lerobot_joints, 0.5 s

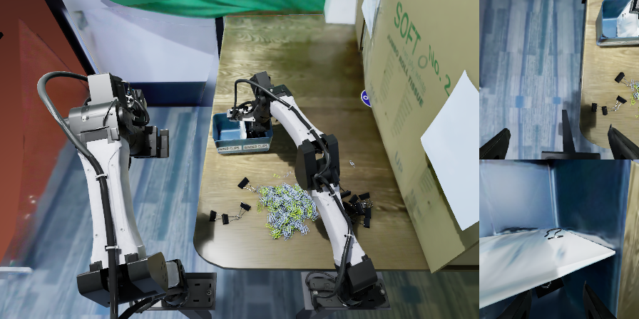R joints 22 152 147 -59 -3 -70, 563 6 72, 39 23 -89, 92 0 40, 47. L joints 13 76 99 -85 5 11, 267 280 321, 48 3 -88, 3 -100 -2, 92. Camera -149 42 866, 57 2 -82, 0 -100 -2
{"right_j1.pos": 21.8, "right_j2.pos": 152.1, "right_j3.pos": 146.9, "right_j4.pos": -58.6, "right_j5.pos": -3.4, "right_j6.pos": -69.8, "right_grip.pos": 51, "left_j1.pos": 13.4, "left_j2.pos": 76.1, "left_j3.pos": 98.8, "left_j4.pos": -85.2, "left_j5.pos": 5.4, "left_j6.pos": 11.0, "left_grip.pos": 100}

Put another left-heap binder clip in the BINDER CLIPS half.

{"right_j1.pos": 28.9, "right_j2.pos": 127.3, "right_j3.pos": 121.3, "right_j4.pos": -54.1, "right_j5.pos": -2.9, "right_j6.pos": -43.6, "right_grip.pos": 63, "left_j1.pos": 13.4, "left_j2.pos": 76.1, "left_j3.pos": 98.8, "left_j4.pos": -85.2, "left_j5.pos": 5.4, "left_j6.pos": 11.0, "left_grip.pos": 100}
